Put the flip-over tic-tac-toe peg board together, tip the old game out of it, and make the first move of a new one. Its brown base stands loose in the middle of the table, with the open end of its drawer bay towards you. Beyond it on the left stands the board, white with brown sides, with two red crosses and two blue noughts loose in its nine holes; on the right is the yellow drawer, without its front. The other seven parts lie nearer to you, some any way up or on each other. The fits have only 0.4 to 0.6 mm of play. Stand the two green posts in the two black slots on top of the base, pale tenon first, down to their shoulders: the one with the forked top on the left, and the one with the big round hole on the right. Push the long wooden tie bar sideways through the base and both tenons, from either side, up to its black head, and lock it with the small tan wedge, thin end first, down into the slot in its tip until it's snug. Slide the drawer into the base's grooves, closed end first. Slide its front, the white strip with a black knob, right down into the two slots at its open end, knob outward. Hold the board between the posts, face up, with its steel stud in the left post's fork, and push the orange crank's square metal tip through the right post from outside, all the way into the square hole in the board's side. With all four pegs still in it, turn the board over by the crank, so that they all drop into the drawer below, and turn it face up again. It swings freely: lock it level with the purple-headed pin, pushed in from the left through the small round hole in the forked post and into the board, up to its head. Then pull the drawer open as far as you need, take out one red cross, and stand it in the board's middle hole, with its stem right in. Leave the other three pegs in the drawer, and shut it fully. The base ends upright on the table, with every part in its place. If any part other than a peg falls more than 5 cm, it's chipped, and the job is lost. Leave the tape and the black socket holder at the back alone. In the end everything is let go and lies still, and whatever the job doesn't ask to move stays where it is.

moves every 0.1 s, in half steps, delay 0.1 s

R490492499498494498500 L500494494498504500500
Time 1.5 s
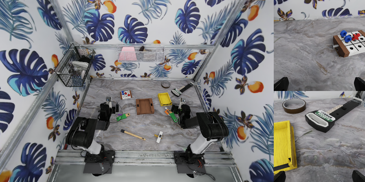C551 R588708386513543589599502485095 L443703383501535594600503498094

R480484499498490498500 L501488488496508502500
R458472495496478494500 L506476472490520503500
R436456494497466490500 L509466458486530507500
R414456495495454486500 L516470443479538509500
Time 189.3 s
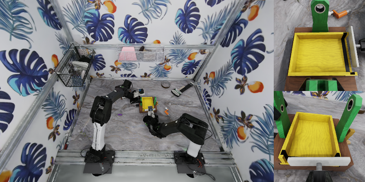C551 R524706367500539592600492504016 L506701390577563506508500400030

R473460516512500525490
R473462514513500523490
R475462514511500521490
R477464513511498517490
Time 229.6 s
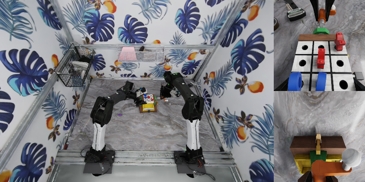C551 R552694394472596498504499400017 L515697391587548509511500401079

R498508502
R500506500
R502504500
hold
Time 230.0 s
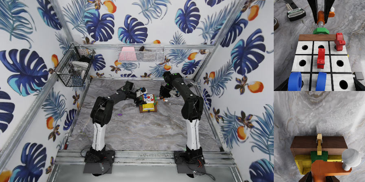C551 R552695394472596498504499400017 L515697391587548509511500401079

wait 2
R500500500
R498500500
R492500499
R488498497
R482498497
R480498499
R486498501
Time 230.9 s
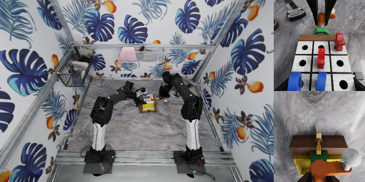C551 R550695394473596497505499400017 L515697391587548509511500401079

R488498501
R486498499
R486498499
R488498499
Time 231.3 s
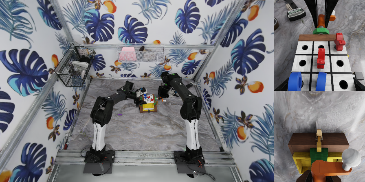C551 R548695394473596497505499400017 L515697391587548509511500401079

R490498499
R494498502
R496498502
hold
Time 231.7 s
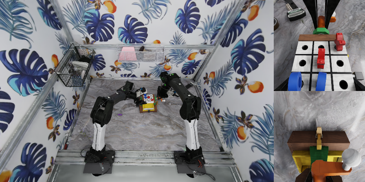C551 R547695394473596498504499400017 L515697391587548509511500401079

hold
hold
hold
R496500500
R492500499
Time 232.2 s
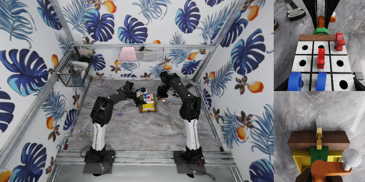C551 R547695394473596498504499400017 L515697391587548509511500401079

R486500499
R482498499
R482500499
R482500499
R484500499
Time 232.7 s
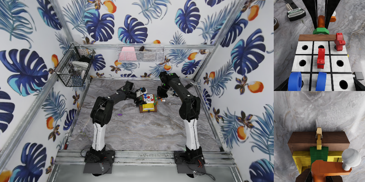C551 R547695394476597498504499400017 L515697391587548509511500401079

R484500499
R484500499
R484500499
R484500499
R484500497
R486500497
R486500497
R486500499
R488500497
R488500499
R488500499
R488500499
R490500499
R490500499
R490500499
R490500499
R490500499
R490500499
R490500499
R498500500 L500500502
R504500500 L500498500
R506500500
R506500500
R506500500500498506490 L500496500
R506500500500498506490 L500496500
R506500500500498506490 L500496500
R504500500500498506490 L500496500
R504500500498498506490 L500496500
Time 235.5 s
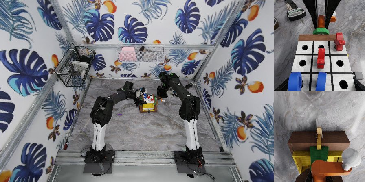C551 R546695394475597498504499400017 L515697391587548509511499401079

R498500500
R494500500 L500496500
R490500499
R486500499500498506490
R486500499
R484500499
R484500499
R484500499
R484500499
R484500499
R486500499
R486500499
R486500499
R486500499
R486500499
R486500499
R486500499
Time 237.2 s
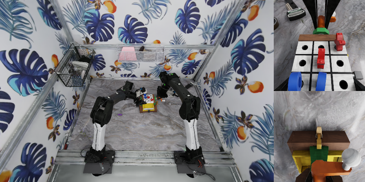C551 R546695394475597498504499400017 L515697391587548509511499401079

R486500499
R486500499
R492500499500498504490
R498500500500500502490 L500500500
R504500500 L500500502
R502500500 L500500502
R498498500 L500498502500500496490
R496498500500498504490
R494498500
R492498499
R490496499
R488496499
R488498499
R488498499
R488496499
R488498499
R490498499
R504496500
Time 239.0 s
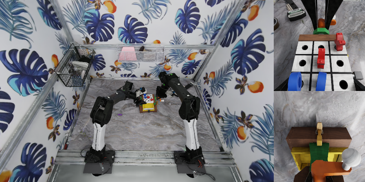C551 R544695394472596497505499400017 L515697391588547509511499401079

R504496500
R504496500
R504498500
R504498500
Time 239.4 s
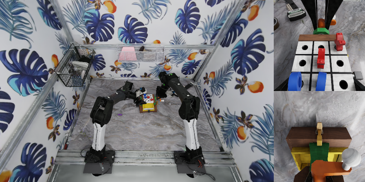C551 R544695394472596497505498400017 L515697391588547509511499401079

R504498500
R504498500
R504498500
R504498500
R504498500
R502500500500500500507
R502502500
R500500500500500500515
R500502500500500500515
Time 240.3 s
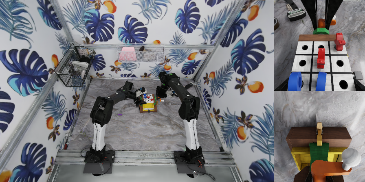C551 R544695394471596497505498400019 L515697391588547509511499401079

R506502502500500498510
R506502506
R506502506
R506502506
R506502506
R506502506
R506498506
R508494506
R510482507
R512472507
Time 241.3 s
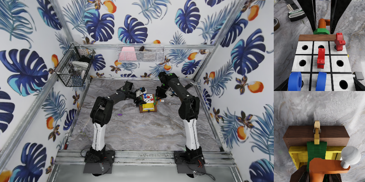C551 R543695393471596495506497400031 L515697392588547510511499401079

R518464503504502502500
R522458497504504504500
R535460488501510508500
R545458483501514514500
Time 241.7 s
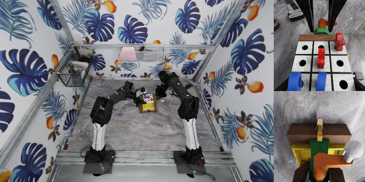C551 R543693394469595496506498400031 L515697392588547510511499401079

R560458476501520520500
R568458470503526522500
R576466475503528520500
R571476480503528518500
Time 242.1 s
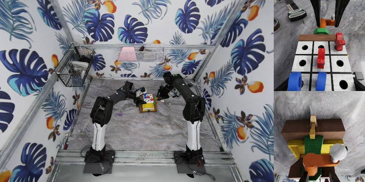C551 R546692390456590497501497400031 L515697392588547510511499401079

R561486488503524514500
R551496487501522510500
R543502491500518504500
R539500492500516500500
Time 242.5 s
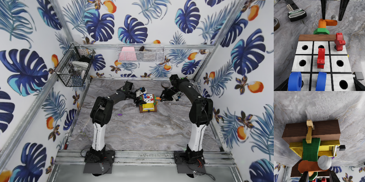C551 R551693388446584501493497400031 L515697392588547510511499401079

R537500492500514496500
R537506490498512494500
R537512488497512490500
R537518488495512490500
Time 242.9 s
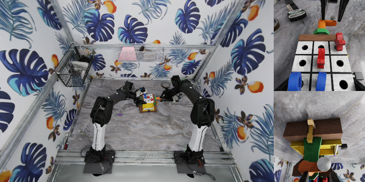C551 R551694389442582504492499400031 L515697391588547509511499401079

R539518488495512488500
R539520488493512486500
R539524488491512485500
R539524488491512485500
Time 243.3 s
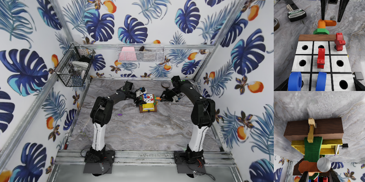C551 R551694389441581505491500400031 L515697391588547509511499401079

R539524488491512485500
R539524488491512483500
R539524488491510483500
R539524488491510483500
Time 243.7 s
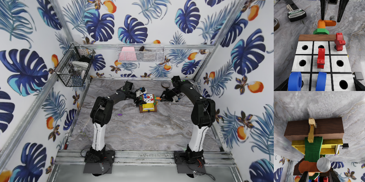C551 R551694389441580506491500400031 L515697391588547509511499401079

R539524488491510483500
R537522488491510485500
R533522488491508485500
R527520488491506485500
R515508491495504490500
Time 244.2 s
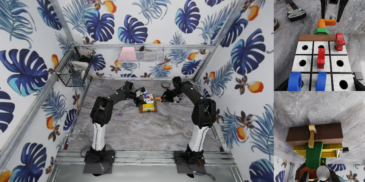C551 R555696388444583506487498401031 L515697391588547509511499401079

R504494500
R498488504
R496486504
R494486504504498504500
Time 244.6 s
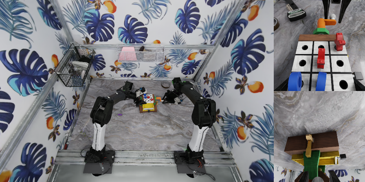C551 R557698387449586504486496401031 L515697391588547509511499401079

R494486506504498504500
R494486506504498504500
R494488506504498504500
R496492504
R496494502
R498496500
